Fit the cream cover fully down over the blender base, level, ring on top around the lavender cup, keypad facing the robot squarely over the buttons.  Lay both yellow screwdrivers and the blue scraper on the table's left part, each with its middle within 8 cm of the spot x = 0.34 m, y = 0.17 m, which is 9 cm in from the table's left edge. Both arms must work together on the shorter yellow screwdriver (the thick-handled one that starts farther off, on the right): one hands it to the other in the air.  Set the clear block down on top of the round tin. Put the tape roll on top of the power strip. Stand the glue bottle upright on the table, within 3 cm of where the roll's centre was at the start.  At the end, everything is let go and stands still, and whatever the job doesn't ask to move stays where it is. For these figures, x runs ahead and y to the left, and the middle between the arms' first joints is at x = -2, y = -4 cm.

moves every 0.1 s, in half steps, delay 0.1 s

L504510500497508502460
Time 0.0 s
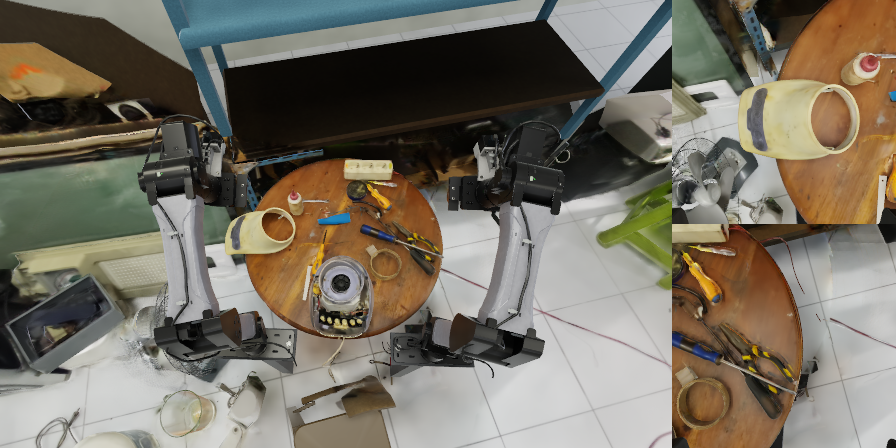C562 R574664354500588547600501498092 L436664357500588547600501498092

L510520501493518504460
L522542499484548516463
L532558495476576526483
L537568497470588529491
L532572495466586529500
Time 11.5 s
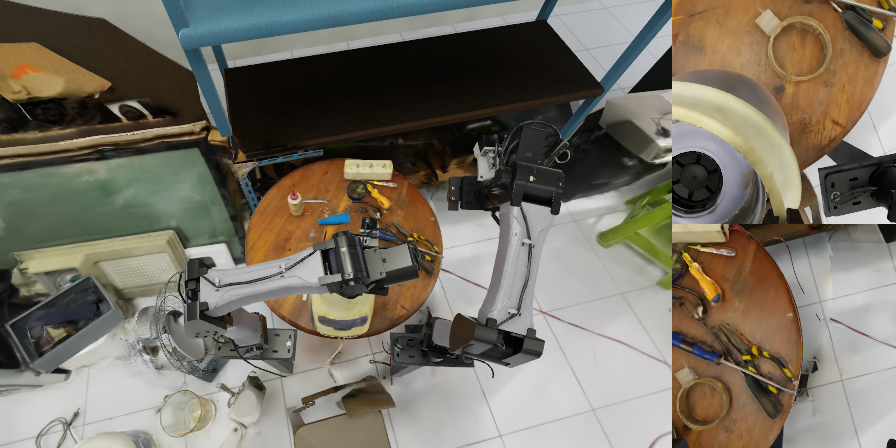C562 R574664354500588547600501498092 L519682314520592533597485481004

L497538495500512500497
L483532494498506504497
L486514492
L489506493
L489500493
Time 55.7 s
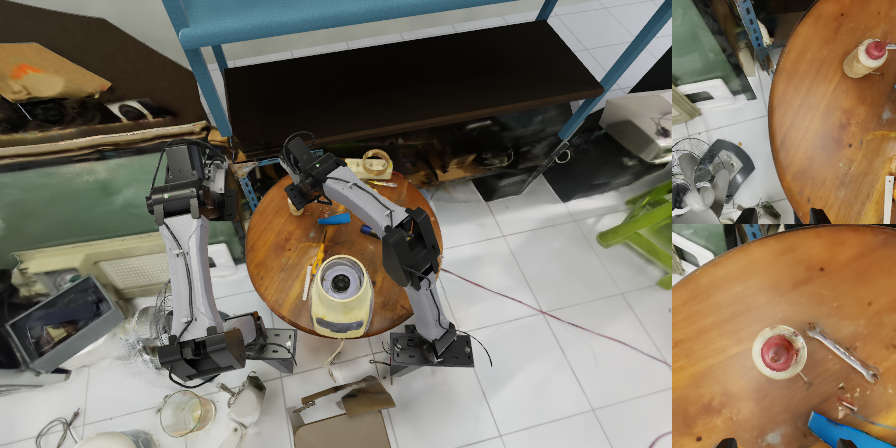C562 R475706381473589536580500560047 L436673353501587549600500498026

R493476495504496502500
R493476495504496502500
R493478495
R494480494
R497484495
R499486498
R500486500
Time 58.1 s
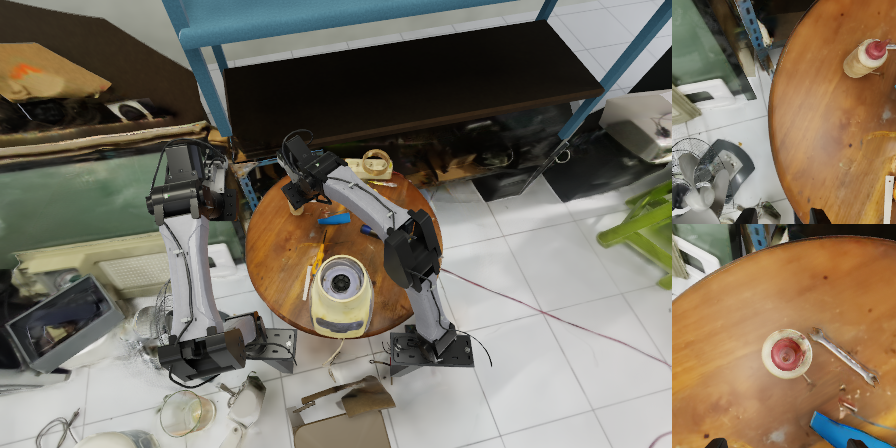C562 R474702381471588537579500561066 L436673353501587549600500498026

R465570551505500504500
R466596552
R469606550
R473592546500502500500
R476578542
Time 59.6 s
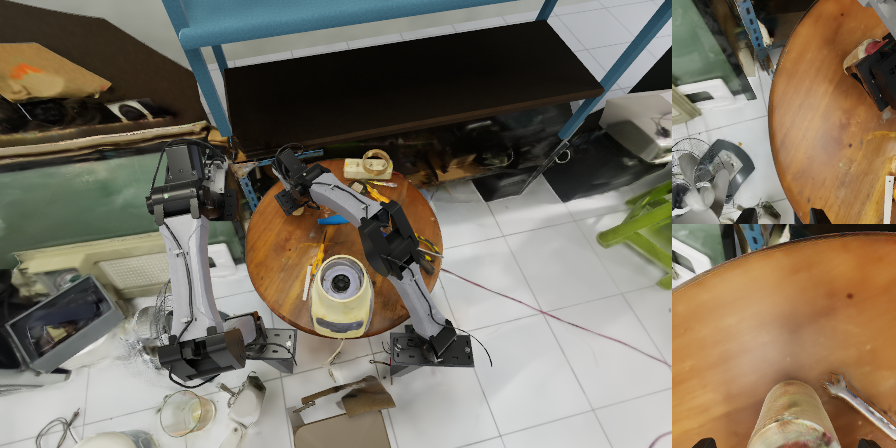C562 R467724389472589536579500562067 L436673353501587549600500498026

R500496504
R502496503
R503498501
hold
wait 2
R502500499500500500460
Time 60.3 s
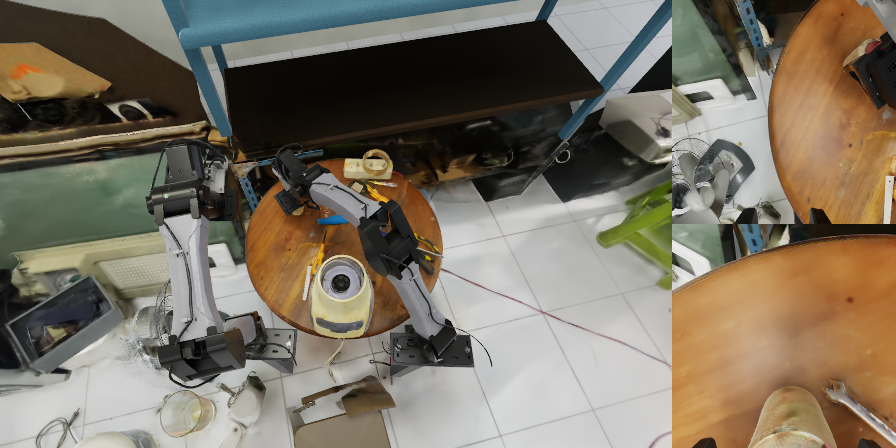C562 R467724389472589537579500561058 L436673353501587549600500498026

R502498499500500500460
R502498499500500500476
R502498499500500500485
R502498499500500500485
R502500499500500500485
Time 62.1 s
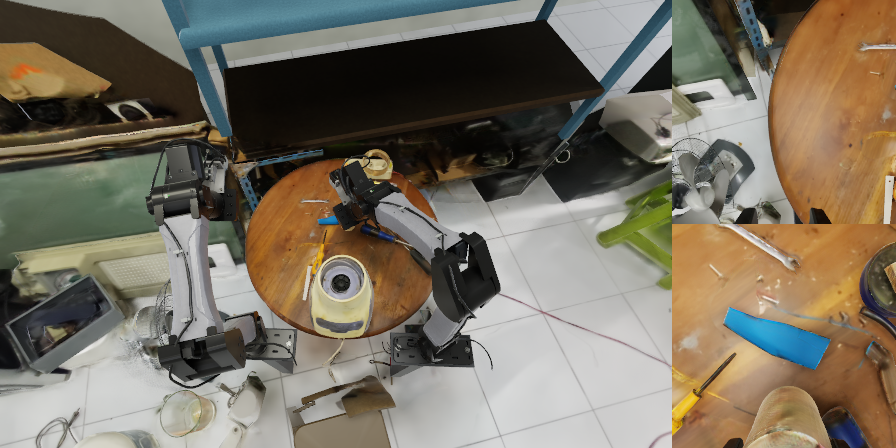C562 R514711364479590539586498551041 L436673353501587549600500498026

R607492385499508503490
R599496387502506503490
R593500386502506503490
R564526419503504505490
R536550451506504506490
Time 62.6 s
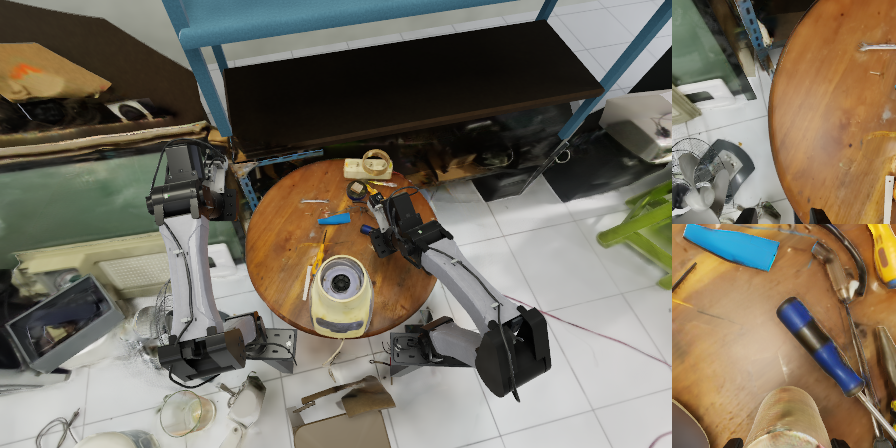C562 R533710347479586547590498544041 L436673353501587549600500498026

R512572477499500503490
R497570495
R494548501499498503490
R494544494494498501490
R496528493
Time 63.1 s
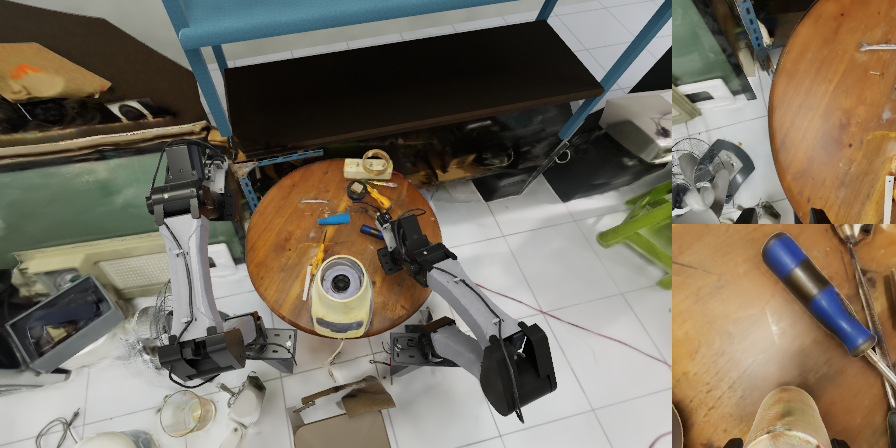C562 R535721344481588543590498543041 L436673353501587549600500498026

R498518492
R496510493
R496508493
R496510493
R498510492
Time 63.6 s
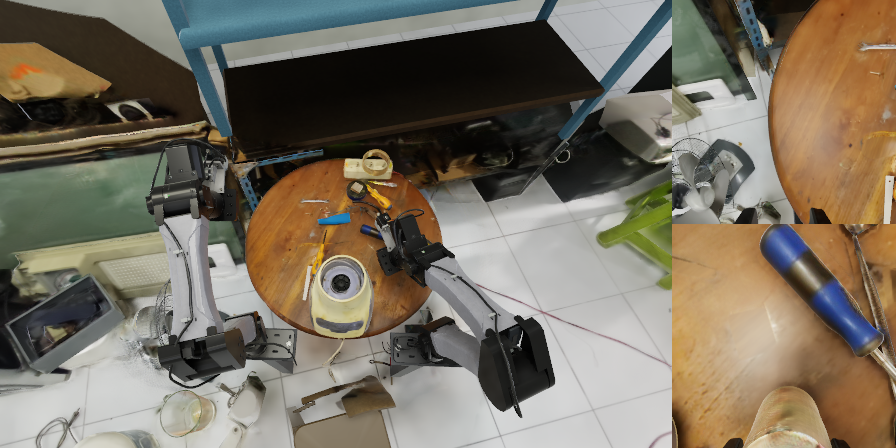C562 R535723344481589542590499543041 L436673353501587549600500498026

R498508492
R497504495
hold
hold
hold
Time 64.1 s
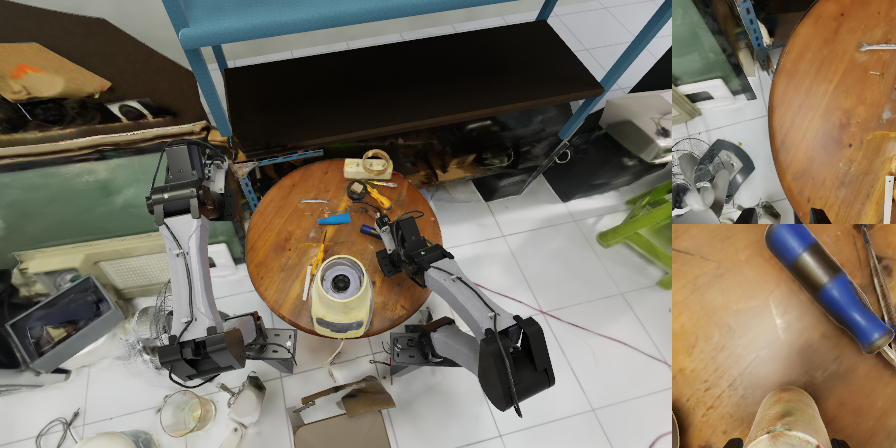C562 R534724343480589541590500544041 L436673353501587549600500498026

hold
R499498498500500500521
R499498498500500500521
R502498499500502500516
hold
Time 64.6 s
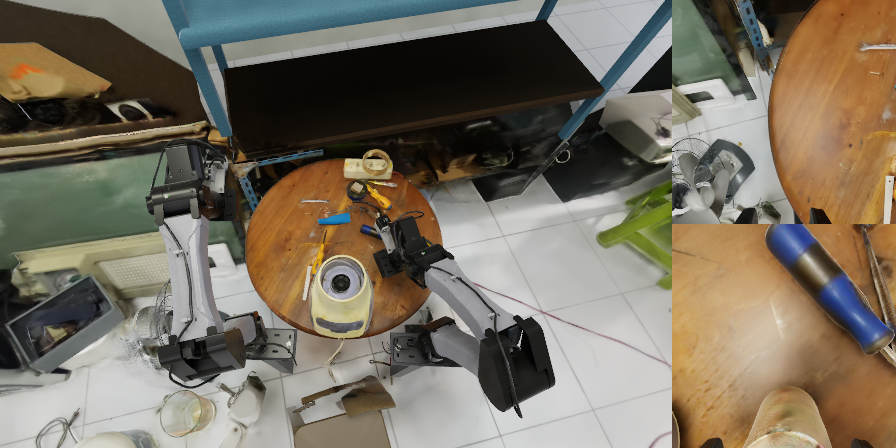C562 R534724343480589542590500544061 L436673353501587549600500498026

hold
hold
R505488493
R509472483
R519442457495498499500
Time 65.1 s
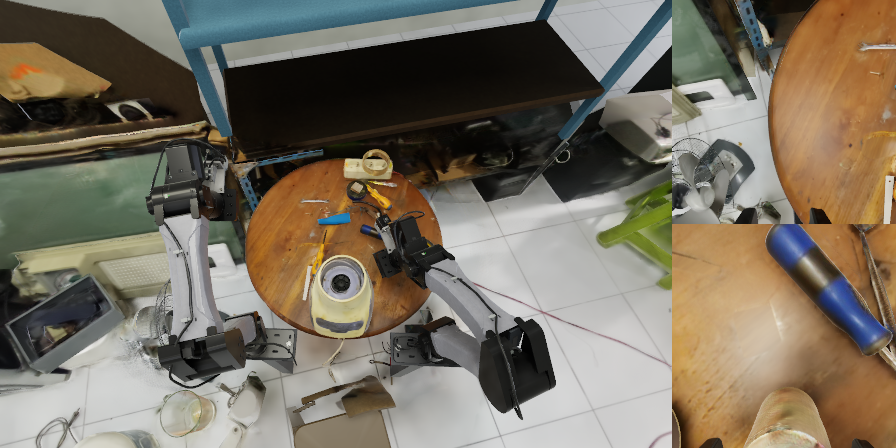C562 R535722342479588543590500544061 L436673353501587549600500498026

R528418433488496495500
R526388437488488500500
R523380440489482504500
R521408513493478511500
R514436580498472517500
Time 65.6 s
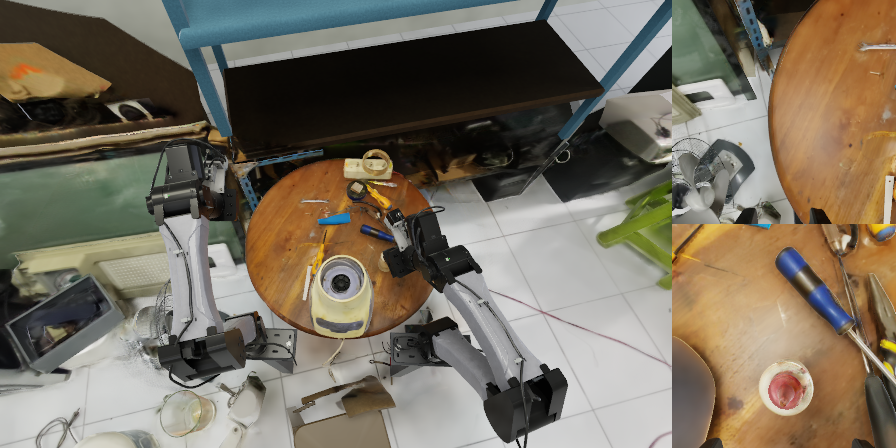C562 R539700338474585546588502547061 L436673353501587549600500498026

R512482627497474518500
R503514644495472519500
R499526646500474521500
R502522651508476521500
R503534649508480521500
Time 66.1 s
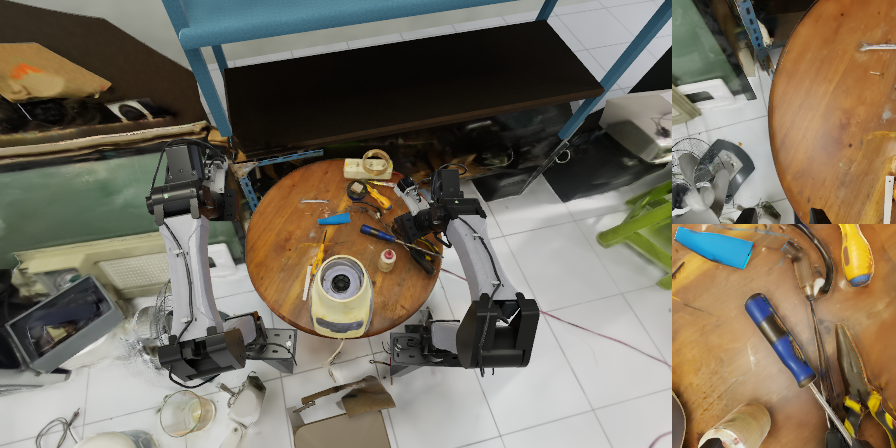C562 R544706363462586534584516552061 L436673353501587549600500498026

R504552641502480520500
R502556619498484517500
R503554605497486515500
R503538572497492511500
R504528551497496506500
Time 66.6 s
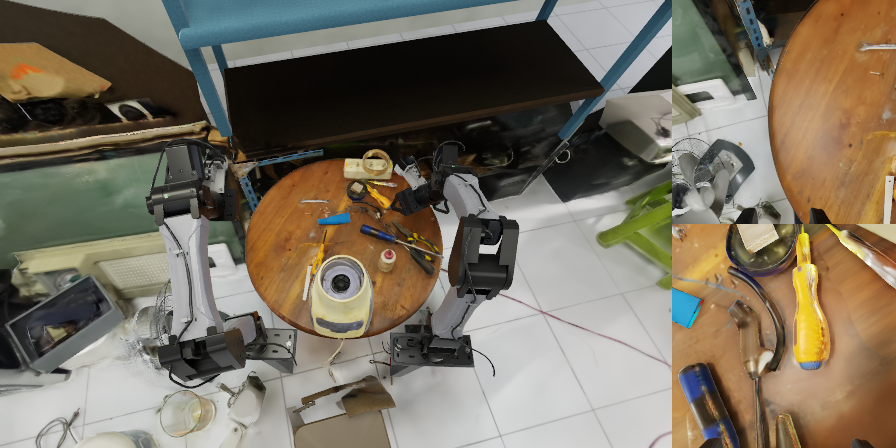C562 R546719385454584527579526556061 L436673353501587549600500498026

R500512528498498504500
R498504517
R497502511
R498504508
R499504510
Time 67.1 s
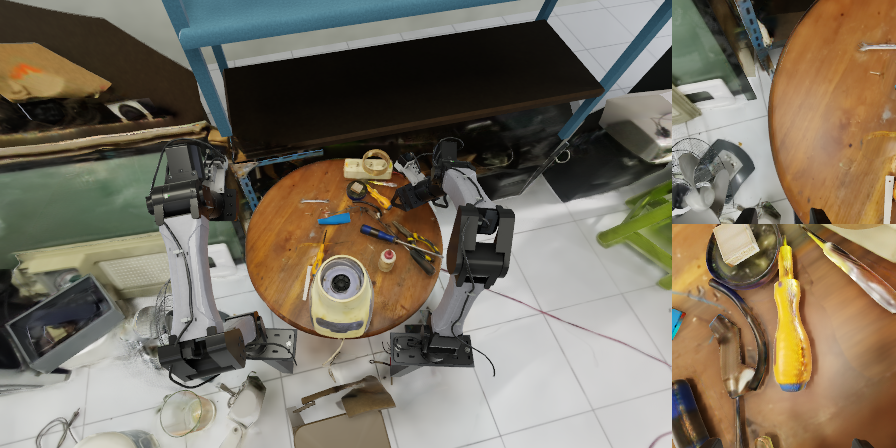C562 R546721387453584527579526555061 L436673353501587549600500498026

R499504510
R497504506
R498504501
hold
hold
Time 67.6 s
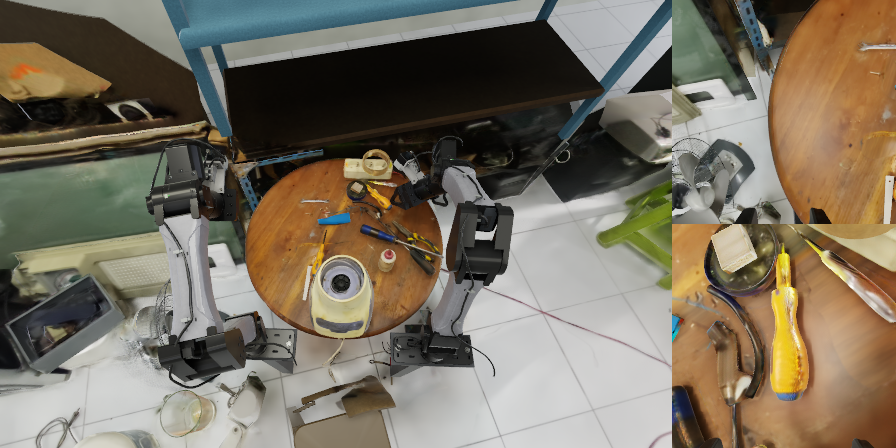C562 R546721389452584527578527556061 L436673353501587549600500498026

R500502496
R500502496
hold
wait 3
R490512510503494501486
R479524524509488499486
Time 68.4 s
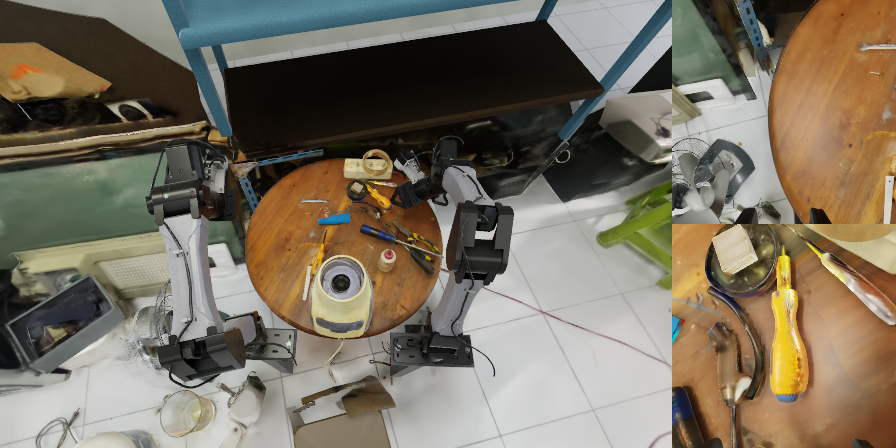C562 R546721389452584526578527557055 L436673353501587549600500498026

R468544533509490499492
R463556536509494499500
R456554535509496499500
R454554529507500500500
R466548513503500501500
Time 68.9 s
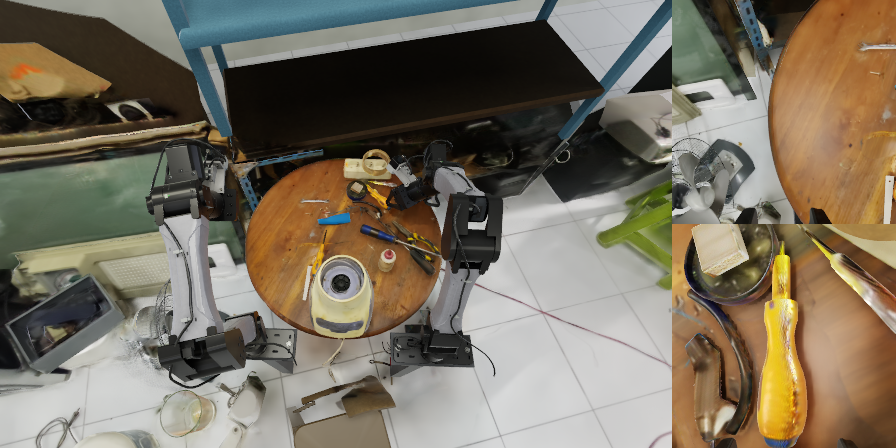C562 R541731393450583524575527561048 L436673353501587549600500498026

R477542500497500499500
R486532492
R489524493
R489516493
R490516494
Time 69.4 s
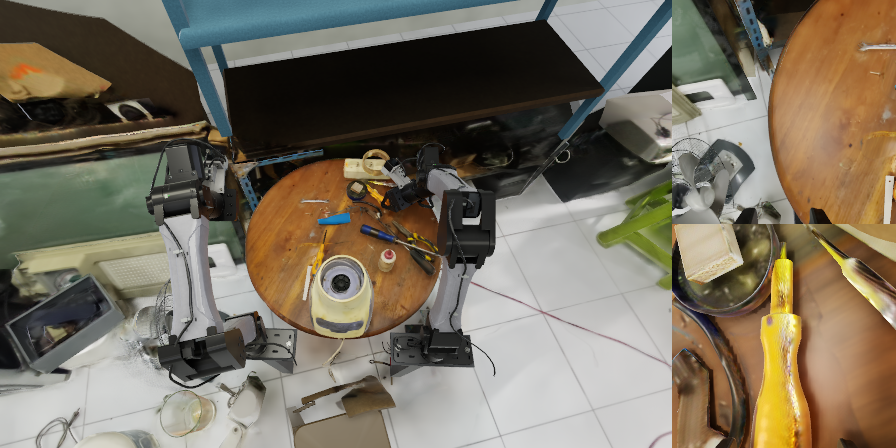C562 R539735394450584523574528561048 L436673353501587549600500498026

R490516494
R490516494
R492514493
R496508498
R501504502
R504502502
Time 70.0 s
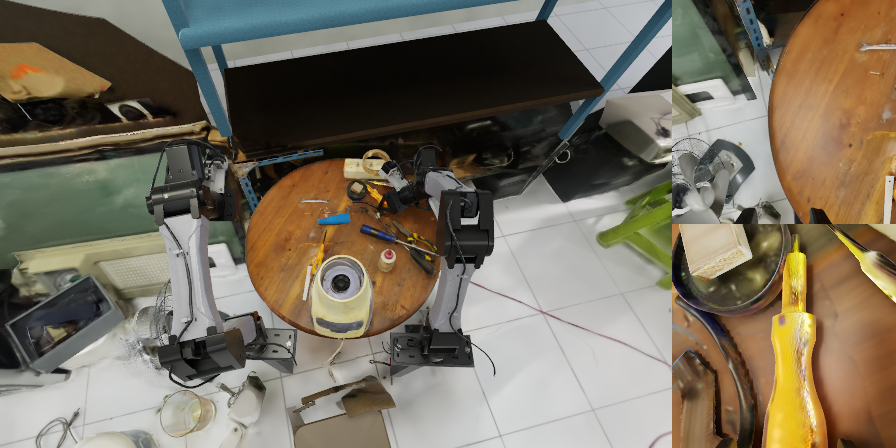C562 R538736393450583522574529561048 L436673353501587549600500498026

hold
hold
hold
hold
hold
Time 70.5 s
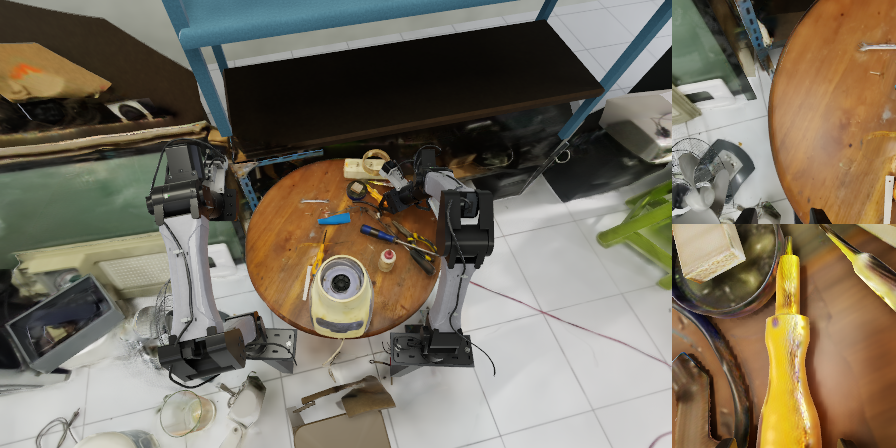C562 R538737393451584523575528560048 L436673353501587549600500498026

R501500497500500500464 L500500500500500500522
R499500498500500500464 L500500500500500500522
R500500500500500500480 L500500500500500500512
R500498500500500500484
R500498500500500500484
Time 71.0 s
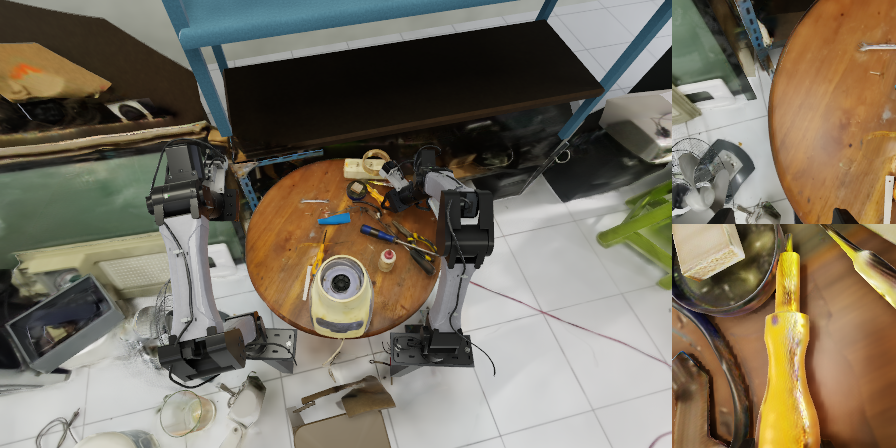C562 R538737393451584523575528560029 L437673354502588548600499498047

R500498500500500500484
R509488499 L507502505498500497500
R518476499 L513504511496502493500
R534458494498498501490 L549512525488504475500
R547438489499496503490 L582516538480506458500
R547416493495504507490 L609520552473510446500
R536396502495512512490 L617522557469510439500
R478372518502530527490 L615522558467510438500
R429358525505546541490 L617520557465512439500
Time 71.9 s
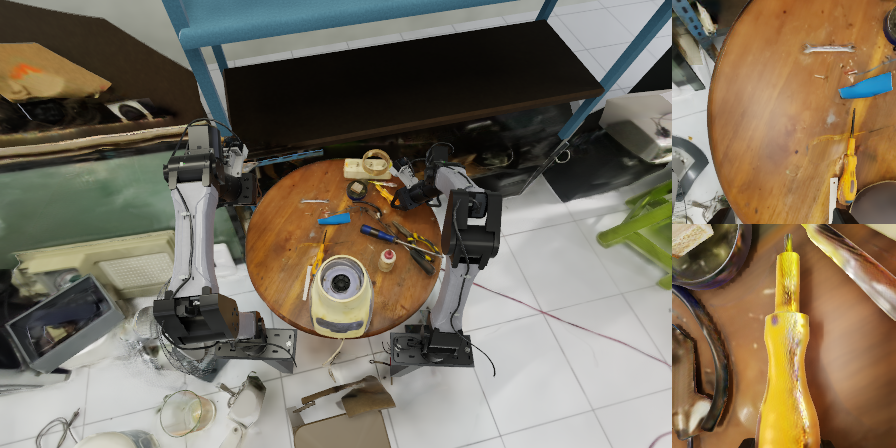C562 R546731392451584521579532553029 L452678366526590535596475493047

R390358518503560549490 L616516555463512441500
R363372508502566555490 L617514554463514441500
R358386502498570557490 L615516554461512442500
R363388503497572559490 L611518551460514440500
R376388505500570556490 L602518547462512446500
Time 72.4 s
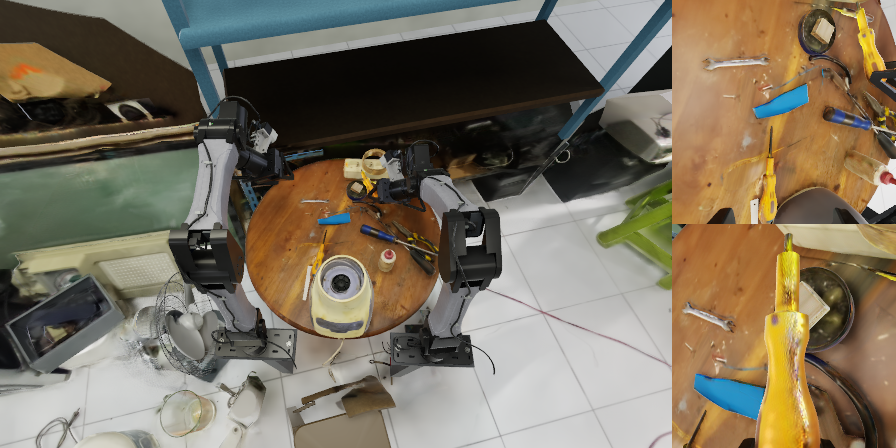C562 R521717388442573535581555520029 L470684382555582516583445492047

R386388506502568552490 L593518541462512450500
R406398506505556544490 L577514529467510459500
R424408505507544535490 L565512520469508467500
R456426507510528524490 L543512510475504477500
R474438503512514516490 L529512506480502486500
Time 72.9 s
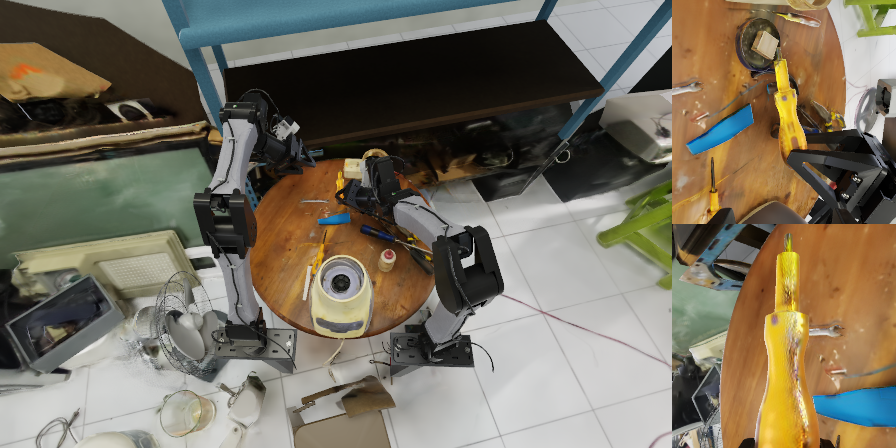C562 R500709382439565546571570494029 L482689393570571504571430494047

R490444510515508510490 L520508495482502489500
R495444515518504508490 L517506490483502491500
R496442516520504507490 L516504484483502491500
R496442516520502507490 L516506484483502491500
R495442515520502507490 L516506484485502490500
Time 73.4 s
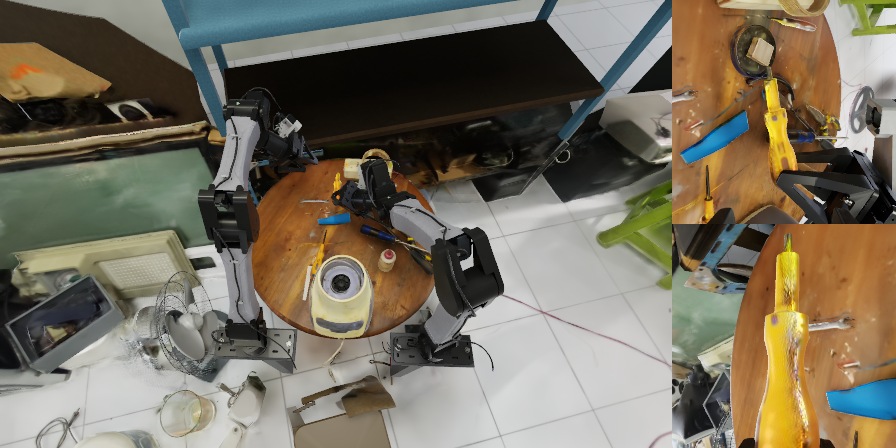C562 R500710381440565546570571490029 L482689394571571503571429495047

R495442515520502507490 L517506485485502490500
R496448514518502508490 L515506486486502492500
R497464511512502505490 L510504490490502494500
R500486507505500501490 L506500494
L501496497
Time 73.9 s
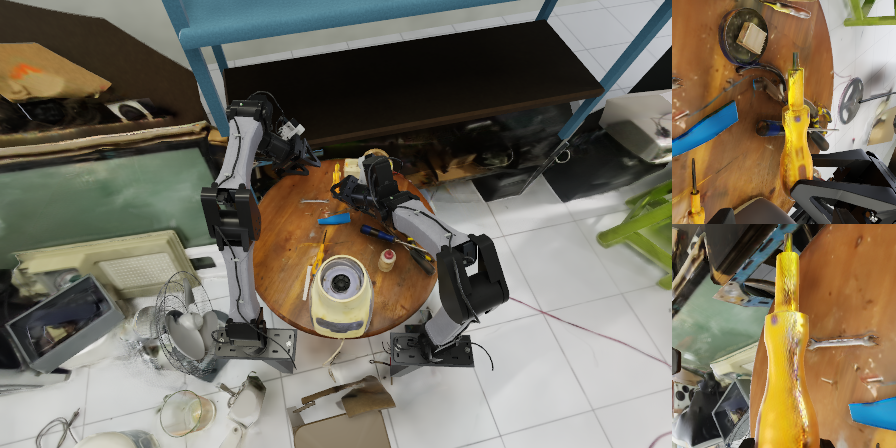C562 R499702383438559552567574496029 L484691393574568497568426500047

L498496501
hold
hold
hold
hold
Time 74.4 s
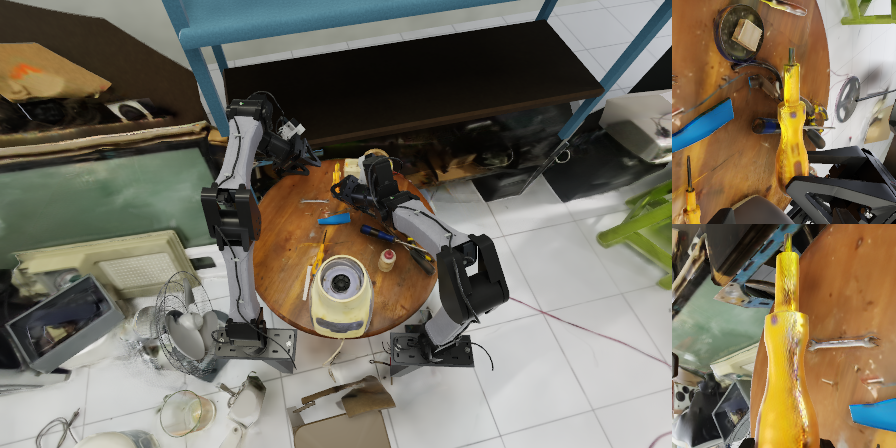C562 R499702383438559552567574496029 L484690392574567497567426500047

L520510518508494502500
L542518536514488501500
L566534531514488501500
L577526525519488501500
L567510516522492501500
L555500514523492500500
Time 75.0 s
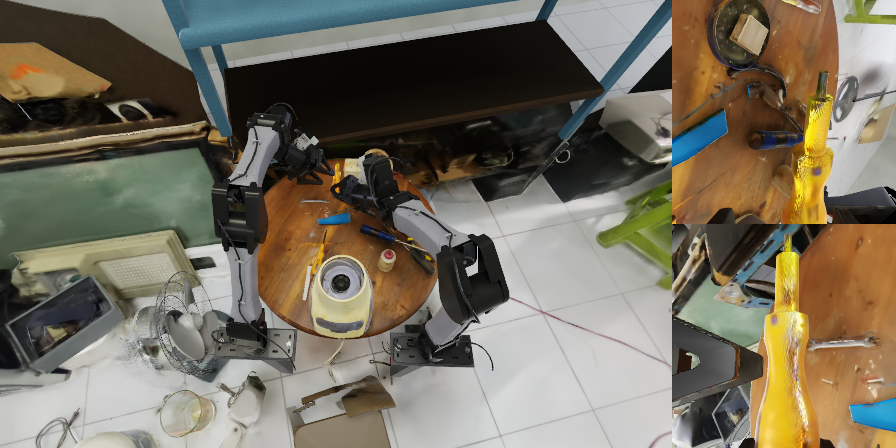C562 R499702383438559552567574496029 L498702391574567495567426505047

L532498511519494501500
L517502502513496502500
L506490506514496504500
L500482507514496504500
L499476510515496503500
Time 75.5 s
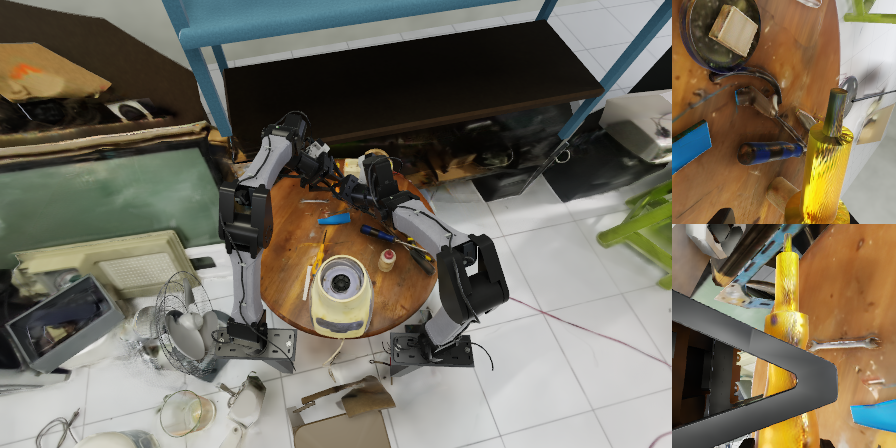C562 R499702383438559552567574497029 L501706390574567494567426507047

R499504498 L498476508515496503500
L499476510515498503500
L498476508515498503500
L498476508515498503500
L497482506513498502500
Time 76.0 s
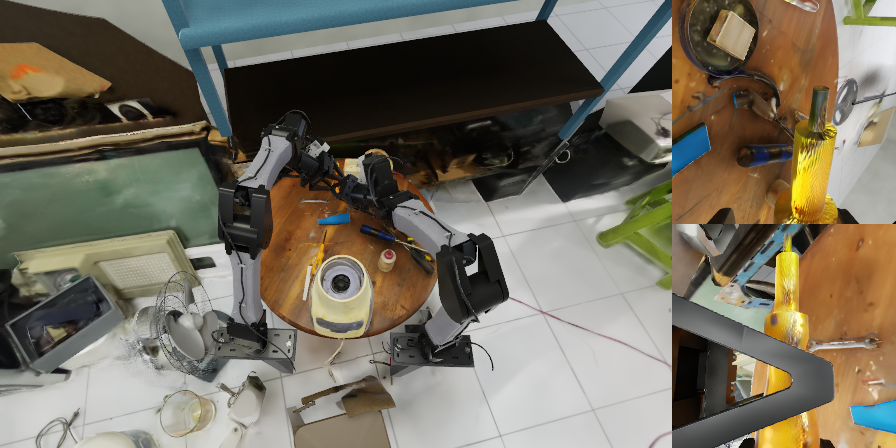C562 R499702383438559552567574496029 L501704391574567497567426504047

L499492505508498502500
L500504504
L499510503
L500508500
L499506498
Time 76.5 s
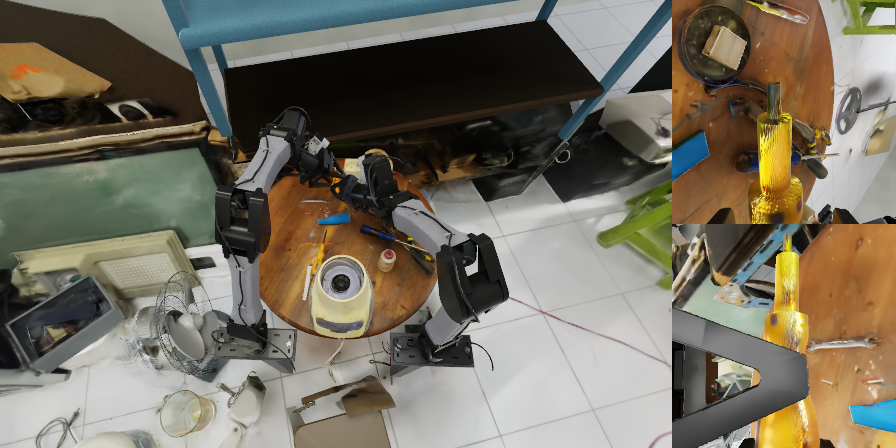C562 R499702383438559552568574496029 L501702392573568501568427501047

L499506498
L499504498
hold
hold
L500502500498500501460
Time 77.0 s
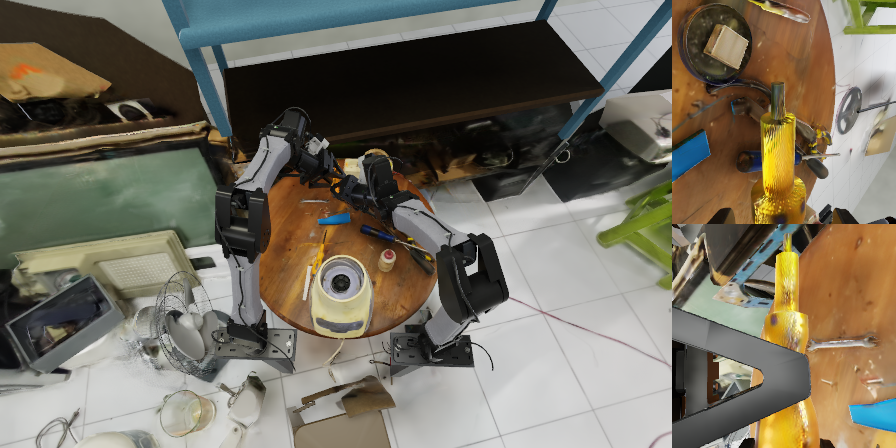C562 R499702383438559552568574496029 L501703391573568501568427502047

L500502500498500501460
L500502500497500499480
L502500499499502498484
L502500499499502498484
L502500499497500499484
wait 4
R500500500500500500524
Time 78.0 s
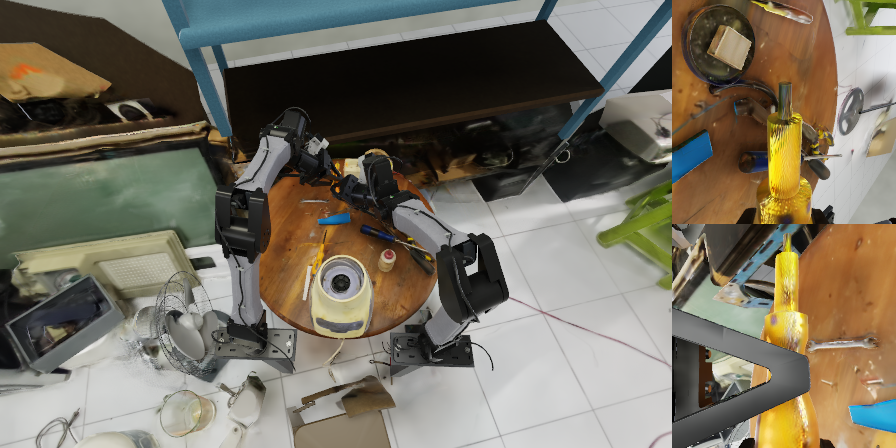C562 R499702383438559552568574496031 L501703392573569501569427502024

R499500498500500500524
R499502498500500500518
L502504499
L501506497
L501504497
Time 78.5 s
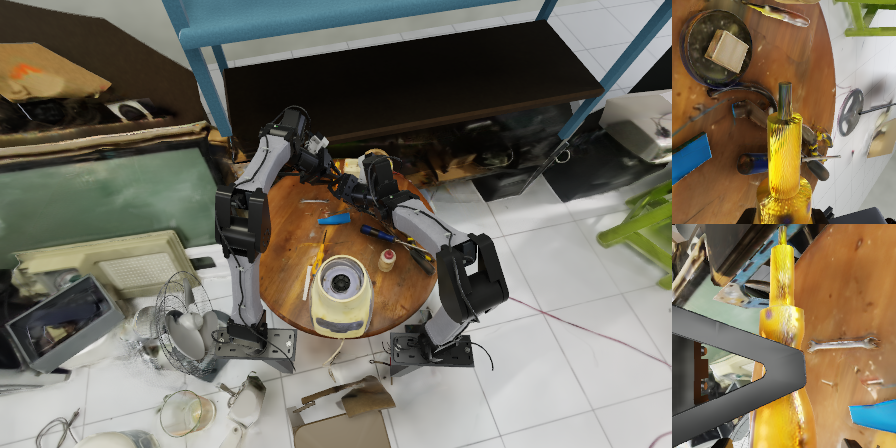C562 R499702383438559552568574496051 L501703392573568501568427502024

R511492491
R519482482
R551466456499496498500
R577448430499492494500
R614442422500494479500 L487506494500504504490
